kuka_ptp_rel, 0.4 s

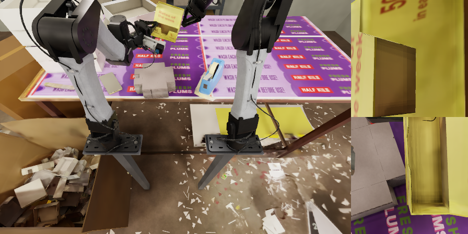R joints 13 117 128 -81 -31 -60, 409 -44 274, 17 57 -80, 97 -22 6, 31. L joints -6 102 45 59 34 102, 457 83 225, 76 -65 3, 16 16 -97, 44. Camera -244 -1 557, 57 -1 -82, 0 -100 1

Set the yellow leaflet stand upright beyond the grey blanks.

R: PTP_REL {A1 0.24, A2 0.29, A3 0.82, A4 -0.43, A5 0.39, A6 0.81}
R: GRIP(30.3)
L: PTP_REL {A1 -0.08, A2 1.10, A3 0.05, A4 2.02, A5 0.30, A6 0.77}
L: GRIP(38.5)
